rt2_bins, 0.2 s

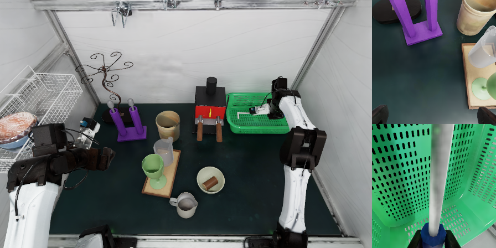R 581 -424 105, 43 -29 -86, 89 0 45, 24. L 250 319 259, 66 -14 -74, -21 -98 -1, 94. Camera -78 14 792, 65 1 -76, 1 -100 -1

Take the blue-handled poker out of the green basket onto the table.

0 128 128 133 128 125 127 255 128 128 128 128 128 128 1
